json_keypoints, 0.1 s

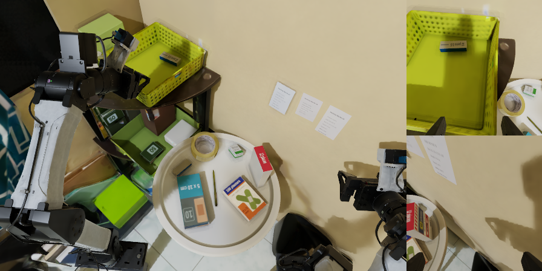R 188 -347 394, 83 2 -55, 2 -100 0, 95. L 400 236 472, 72 -40 -56, -49 -87 0, 56. Camera -83 31 960, 53 3 -84, 7 -100 1
{"right": {"points": [88.1, -350.1, 459.9, 186.9, -290.1, 394.0, 189.6, -404.6, 393.5]}, "left": {"points": [313.8, 283.8, 539.4, 381.6, 202.3, 471.5, 419.0, 268.9, 471.8]}}

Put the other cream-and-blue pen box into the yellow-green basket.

{"right": {"points": [88.1, -350.0, 459.9, 186.8, -290.0, 394.1, 189.6, -404.6, 393.6]}, "left": {"points": [248.5, 281.5, 535.2, 317.7, 208.7, 461.4, 352.7, 265.0, 469.0]}}
